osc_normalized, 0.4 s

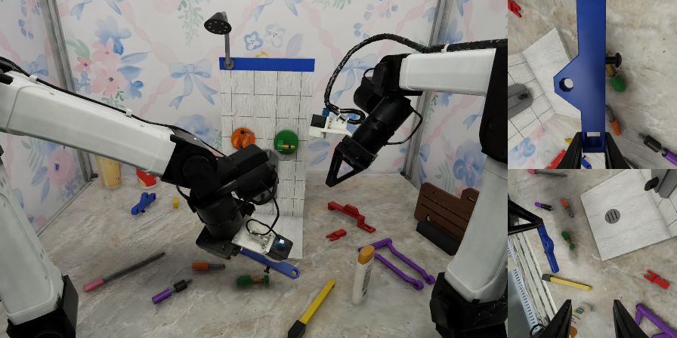R 267 -164 207, 1 55 -83, 84 -46 -29, 39. L 182 38 112, 51 -17 -84, -72 44 -53, 20. Camera -317 18 484, 92 -2 -40, -2 -100 1

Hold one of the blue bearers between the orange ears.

[0.014, 0.201, -0.116, 0.094, 0.042, 0.334, 0.13, 0.202, -0.157, 0.146, 0.088, -0.337, -0.178, 0.85]
